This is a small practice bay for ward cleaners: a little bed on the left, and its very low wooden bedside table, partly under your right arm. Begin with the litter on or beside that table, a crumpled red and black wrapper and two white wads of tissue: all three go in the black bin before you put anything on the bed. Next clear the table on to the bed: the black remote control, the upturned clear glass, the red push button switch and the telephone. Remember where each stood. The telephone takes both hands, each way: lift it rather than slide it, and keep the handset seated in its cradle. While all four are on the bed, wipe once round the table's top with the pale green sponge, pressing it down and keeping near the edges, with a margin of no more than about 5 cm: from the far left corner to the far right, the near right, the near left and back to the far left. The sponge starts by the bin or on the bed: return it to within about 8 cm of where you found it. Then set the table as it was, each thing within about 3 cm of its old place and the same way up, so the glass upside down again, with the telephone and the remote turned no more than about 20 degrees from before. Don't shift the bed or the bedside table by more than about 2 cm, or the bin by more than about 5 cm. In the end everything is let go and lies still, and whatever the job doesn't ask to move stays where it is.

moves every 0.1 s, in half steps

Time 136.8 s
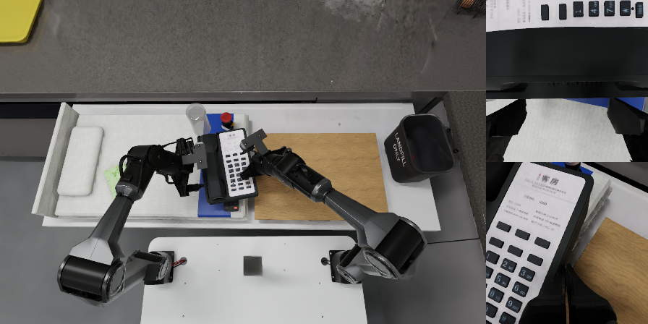C571 R503699324464584540583509556000 L461699317533593517511514402095

R491422490518522545500 L701414536524546466500
R489422497520520544500 L706412526522546465500
R489422505522518544500 L713408512520546461500
R491424511524516541500 L718402500518544460500
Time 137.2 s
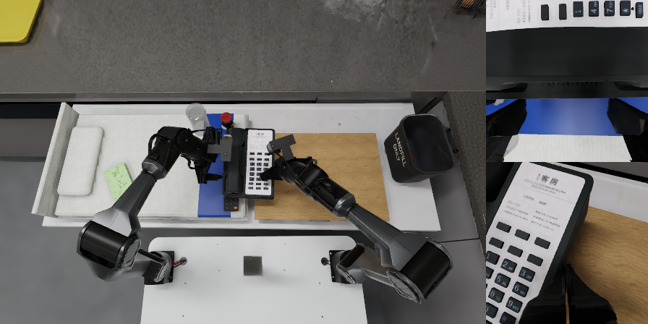C571 R520699321473584548593510535000 L478699324536593510489515402095

R495426520525510539500 L722396487517540458500
R502430529526506534500 L726390475515536456500
R507448540526500528500 L723398468514528455500
R510468545527496524500 L717406461514520455500
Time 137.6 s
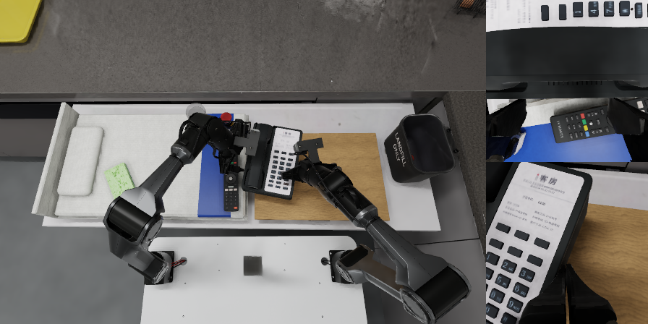C571 R537699320480584551597510521000 L496700329538592505475516404095

R489496549527490522500 L689432454513514455500
R469516554526488518500 L663452451511508458500
R447510556528486517500 L639448454513508457500
R435500557530486519500 L629438456515506456500
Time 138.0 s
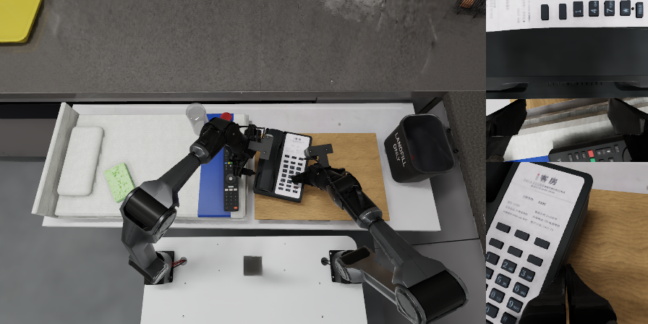C571 R544709319481585550597510520000 L503710329537593503474514404095

R430484556530486519500 L623422458515508456500
R429474557530486519500 L621412458515508456500
R429464557530486519500 L621402458515508456500
R429460557532486518500 L622398460517508456500
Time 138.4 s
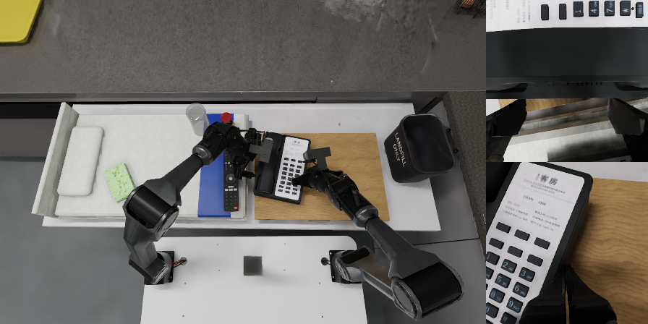C571 R544714319481585550597510520000 L503715328537593503474513404095

R429458557530486519500 L621398458516508458500
R429458553528486517500 L619400457514508459500
R438466546523486515500 L609408460513508463500
R445474540520488511500 L600414464513508465500
